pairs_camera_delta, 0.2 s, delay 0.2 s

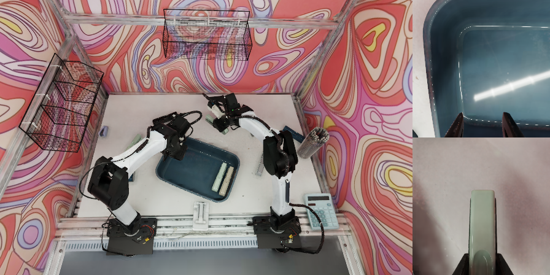R 52 -68 1089, -42 12 90, 72 -57 41, 25. L -134 77 969, 2 36 93, 93 33 -14, 41. Camera 980, 3 -52 -85

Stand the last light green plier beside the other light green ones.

R: position x=-1 y=+6 z=-59 rotation rx=+3.0 ry=+8.3 rz=+14.1 grip=-17 | L: position x=-69 y=-21 z=+6 rotation rx=+0.8 ry=+3.3 rz=+1.9 grip=+1
